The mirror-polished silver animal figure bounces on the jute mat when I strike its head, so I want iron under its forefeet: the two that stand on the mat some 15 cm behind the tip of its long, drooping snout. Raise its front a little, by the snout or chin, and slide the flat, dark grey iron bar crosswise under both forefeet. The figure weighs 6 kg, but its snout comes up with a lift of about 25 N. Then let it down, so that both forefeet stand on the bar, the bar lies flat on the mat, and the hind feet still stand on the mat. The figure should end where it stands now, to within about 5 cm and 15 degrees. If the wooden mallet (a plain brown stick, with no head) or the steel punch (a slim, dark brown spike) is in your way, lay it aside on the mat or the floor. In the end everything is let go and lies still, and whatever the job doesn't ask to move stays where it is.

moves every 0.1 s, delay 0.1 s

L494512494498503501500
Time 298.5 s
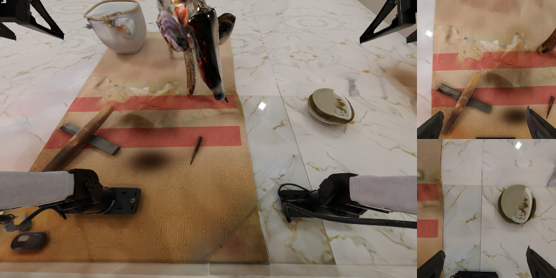C562 R587538324501589545600500499092 L412536328502588548600498499092

L487525488495507501500
L478540480492512502500
L475546476492517503500
L474550474492522504494
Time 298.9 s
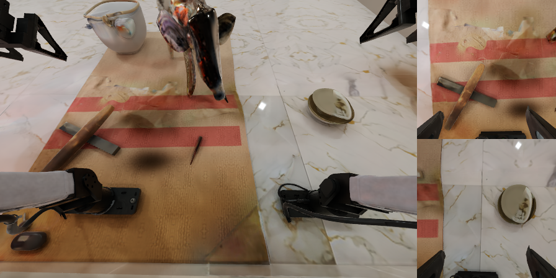C562 R587538324501589545600500499092 L406547323503592539600498496092

L474552474493524504494
L474552474493526504494
L474552473492526504500
L473553474492526504500
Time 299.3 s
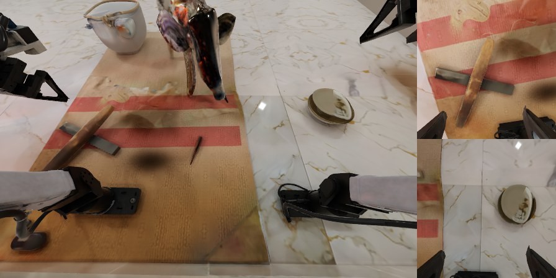C562 R587538324501589545600500499092 L396566313507596526598499479084

L472557474491526503500
L475551475491523503495
L478543477491521503495
L483530483493517503500
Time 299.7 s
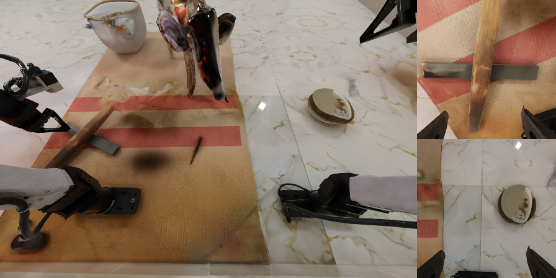C562 R587538324501589545600500499092 L387584305510598515592497460080

L486523487495513503500
L492513492497508502500
L496506495499505501500
L498503497
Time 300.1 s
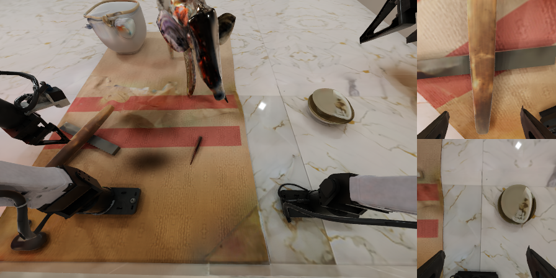C562 R587538324501589545600500499092 L384591301509599509586497449079

L498502498
L498502499
L498501499
hold
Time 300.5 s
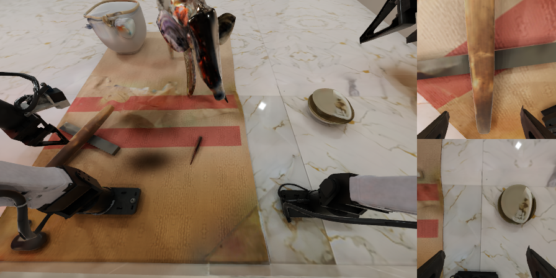C562 R587538324501589545600500499092 L383591301508599509585498448079

hold
hold
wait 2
L500508501
L500516502
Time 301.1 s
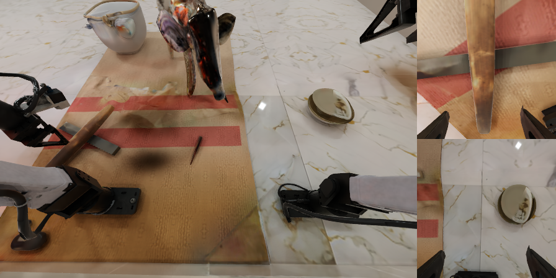C562 R587538324501589545600500499092 L383592301508599509585498448079

L502526501499500499492
L503532501498500499492
L503530501498500499493
L504526501
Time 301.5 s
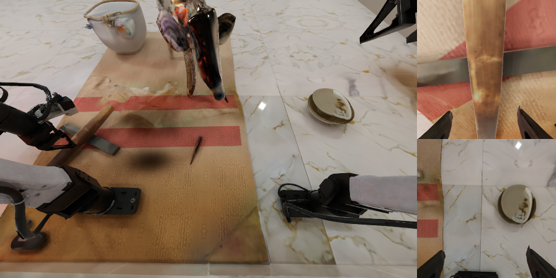C562 R587538324501589545600500499092 L382601301508599509585498448071

L503518502
L503513502
L503507502499499500482
L503503501499499500482
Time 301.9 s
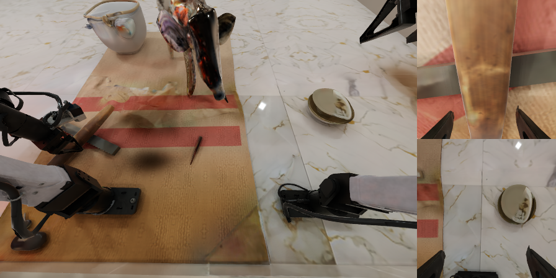C562 R587538324501589545600500499092 L382607301508599509585497447064

L502500501499499500492
L502500502
L502500502
L502500502
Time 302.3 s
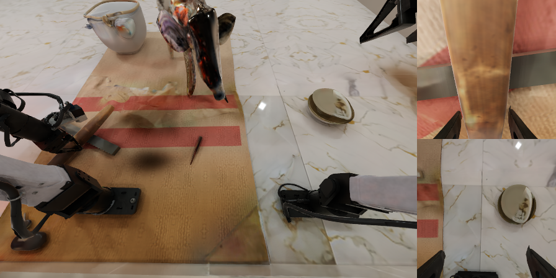C562 R587538324501589545600500499092 L383608301508599508585497447051

L501500502500499500460
L500500501500499500460
L500499501500500500464
L500499501500500500464
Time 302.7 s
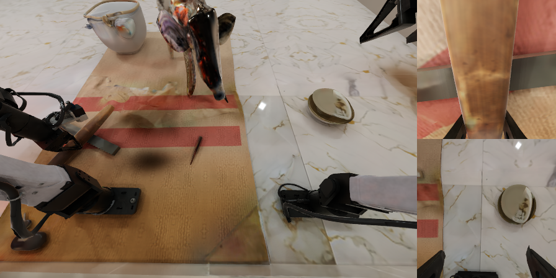C562 R587538324501589545600500499092 L383608301508599508585497448037

L500499501500500500464
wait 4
L500488501
L500477501
L492463504
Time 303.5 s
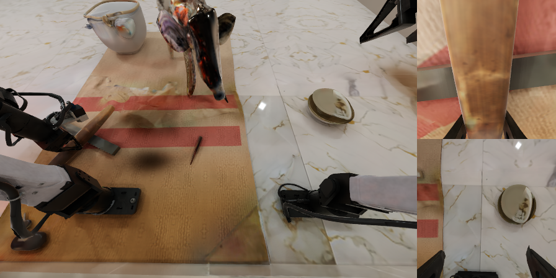C562 R587538324501589545600500499092 L384608300510599505585494448037

L480451512505500505490
L460457516505493507490
L446470516503486508490
L433486513500480506490
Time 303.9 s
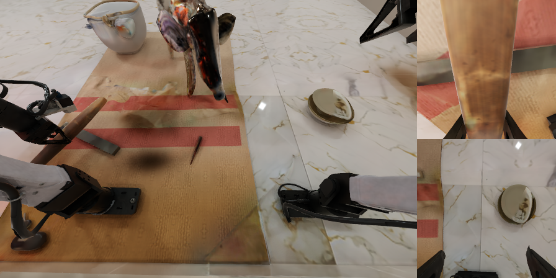C562 R587538324501589545600500499092 L379597303510599505587494451037

L430496509497477504490
L427499509497476504490
L425497510497475505490
L432498508497475505490
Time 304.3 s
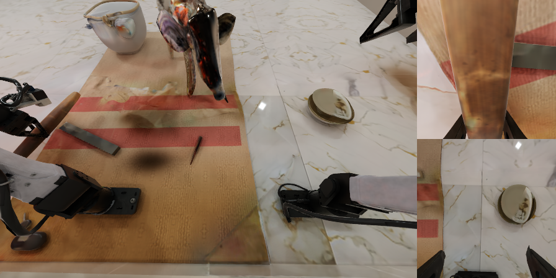C562 R587538324501589545600500499092 L358598307507600502596494472037

L439499506497474505490
L453505503498481504490
L462510502499488504490
L475517500500494503490
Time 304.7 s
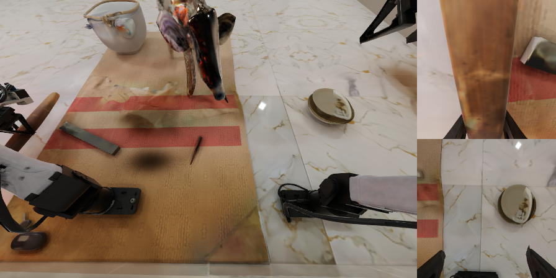C562 R587538324501589545600500499092 L342602310505600498600494494037

L482521499501497503490
L486518498502498503490
L493517495
L497515493
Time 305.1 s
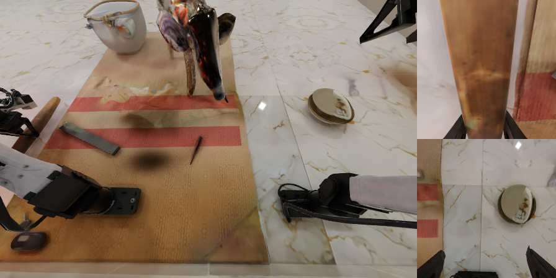C562 R587538324501589545600500499092 L337609312503600499600497496037

L498512493
L497506494
L497503494
L497503494
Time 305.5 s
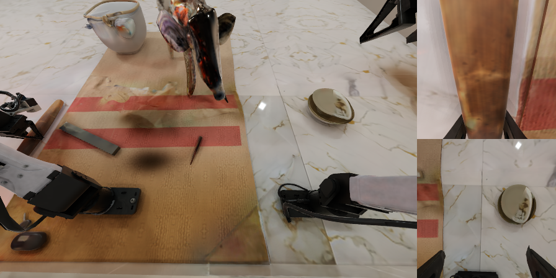C562 R587538324501589545600500499092 L337612311503600499600497496037

L497503494
L497503494
L497503494
L497503494
L498503495
L498503495
L498503495
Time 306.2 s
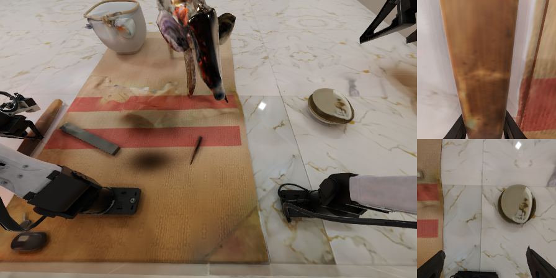C562 R587538324501589545600500499092 L337612311504600501600496497037

L498503495
L498503495
L498503495
L499503495
L499503495
L499503495
L499503495
R492507505501498499500 L498503495498500501528
R484514510502497498500 L498503495498500501528
R472524514503495497500 L499486497499499501526
R465528514504496496500 L501468501
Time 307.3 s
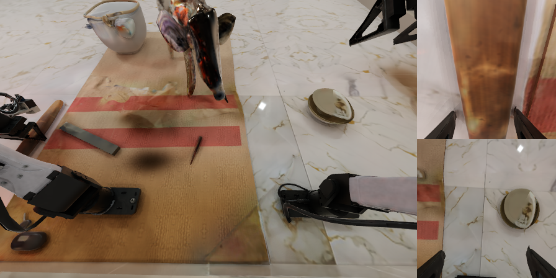C562 R583541327499588547600499504092 L336613310503600499600497498064

R462531512505497496500 L511447510502495502506
R462531509505498496500 L514428521504491508505
R462531505506499497500 L528425526505486512505
R462530503508499497500 L539429532506483514500
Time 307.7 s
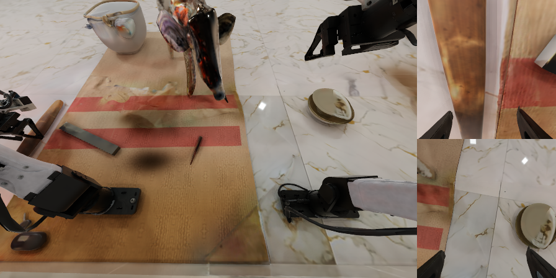C562 R568552333496585553599495515092 L342603309506600496600494504072

R462529500509500497500 L553449524506478512500
R463528498510500498500 L562469513504474509500
R463526495511500499500 L564484505504471509500
R464524492512501499500 L562490503506470510500
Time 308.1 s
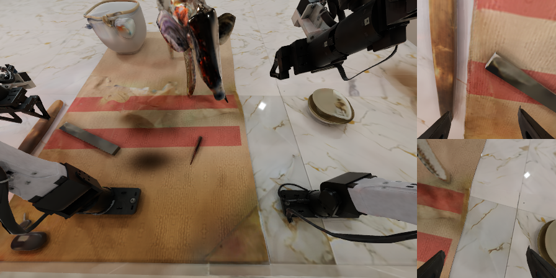C562 R551563334492579561597492522092 L360590316496600499598505520073

R464521489513501501500 L560497496506468511505
R465518488515502502500 L558501493506468512505
R467514486516503503500 L553507488507467515500
R468510485518503504500 L548510485508467518500
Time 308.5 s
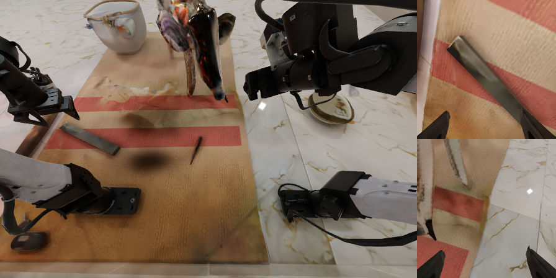C562 R534570331485568572595491528092 L382592315485599500589514544078

R471507484518504507500 L541512480510466521500
R473505482518505508500 L535512478513466524500
R474506483517505510500 L526509478519468527500
R474509486517505511500 L519506480525470530500
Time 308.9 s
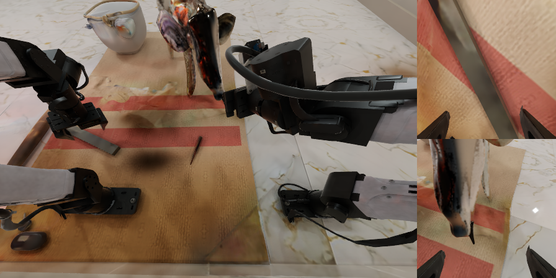C562 R518572325474549583595496532092 L399600308466594499572526565078

R478519507513506507500 L511499485533474531500
R482526525509507502500 L505494490539478531500
R489526534505506497493 L501488497541483526500
R493522535503504495493 L499484502541488521500
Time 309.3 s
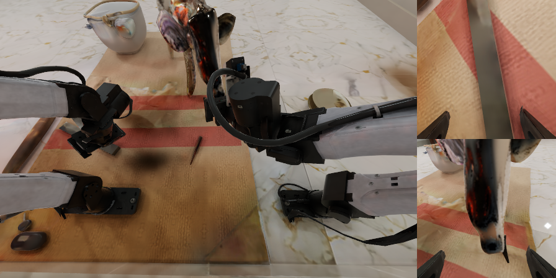C562 R507577327471533590595503530090 L405605300440579512551527581078

R494508530503502497494 L498482507536492515500
R490498525 L498482508530495510500
R491494515 L499485508521497506500
R492492510 L499488507514498503500
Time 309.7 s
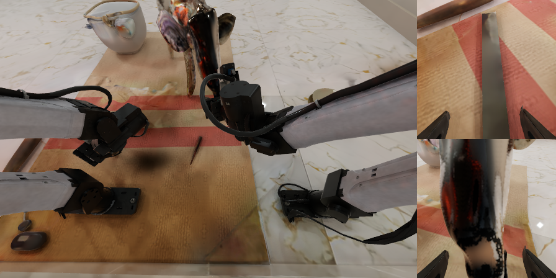C562 R507584336475533591596499527083 L405602300428563528543509590078

R494492506 L500490506509499502500
R494491506 L501492505506500502500
R495491506 L501492505504501502500
R495491506 L501493505504502501500
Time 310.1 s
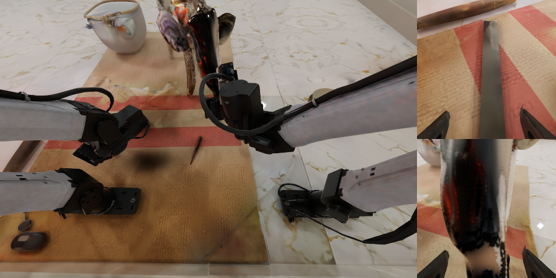C562 R506584336474533591596498528083 L405601301426560531541503591078

R496493505 L501494504503501501500
R498496503 L501496503
L501498502
L501498501
